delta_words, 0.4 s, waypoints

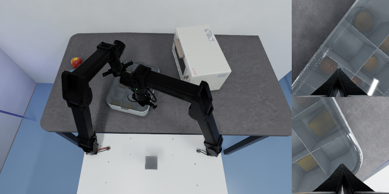R -31 774 384, 2 100 0, 72 -2 -69, 0. L -154 785 571, 7 99 15, 92 -12 38, 0. Camera 885, -1 88 48, 100 2 0

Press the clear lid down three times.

R right 2 down 30 near 2 tipaway 0 L left 5 down 7 near 3 tipnear 1 tipleft 1
